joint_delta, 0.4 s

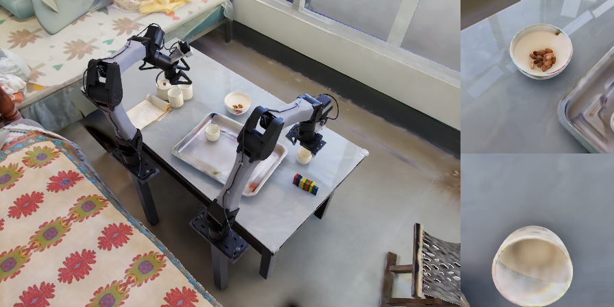R joints -3 120 103 -62 0 -3, 447 -254 89, 17 0 -99, -1 -100 0, 86. L joints 24 79 69 -48 45 49, 341 257 225, 61 -49 -62, -62 -79 1, 86. Camera -387 -638 1106, 47 43 -77, 68 -74 0

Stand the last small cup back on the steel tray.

R501524446590503500501 L500500500500500500501
